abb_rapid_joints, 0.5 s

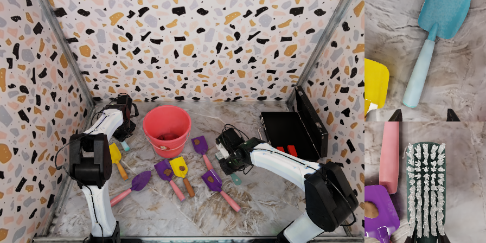R joints 33 94 63 -45 5 5, 291 -139 82, 26 5 -96, 43 -90 7, 22. L joints -2 118 94 -53 -14 -54, 451 332 93, 26 22 -94, 81 -59 9, 39. Camera -132 58 876, 65 0 -76, 0 -100 0
T_ROB_R: MoveAbsJ [32.9,94.1,62.5,-45.4,5.2,5.3], vmax, fine, tool0;
T_ROB_R: g_MoveTo 21.5;
T_ROB_L: MoveAbsJ [-2.0,118.1,94.1,-52.6,-13.5,-54.5], vmax, fine, tool0;
T_ROB_L: g_MoveTo 39.1;

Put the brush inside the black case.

T_ROB_R: MoveAbsJ [20.1,100.1,70.2,-47.5,5.0,-3.2], vmax, fine, tool0;
T_ROB_R: g_MoveTo 0.0;
T_ROB_L: g_MoveTo 39.7;
